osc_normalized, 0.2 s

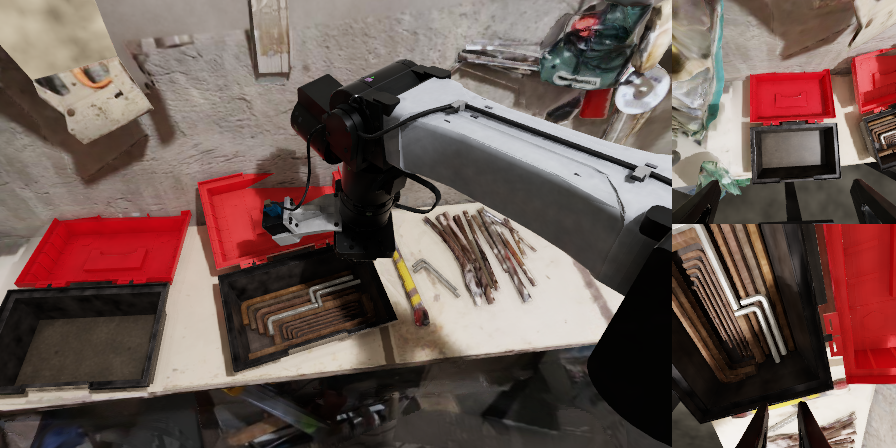R 341 -48 98, 4 3 -100, 100 -1 4, 22. L 277 347 300, 47 -2 -88, -2 -100 2, 95. Camera 60 -13 555, 58 -1 -81, -2 -100 1

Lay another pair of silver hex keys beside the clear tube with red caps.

[0.001, 0.050, -0.097, -0.011, 0.004, 0.148, 0.52, 0.000, 0.000, 0.000, 0.000, 0.000, 0.000, -1.00]
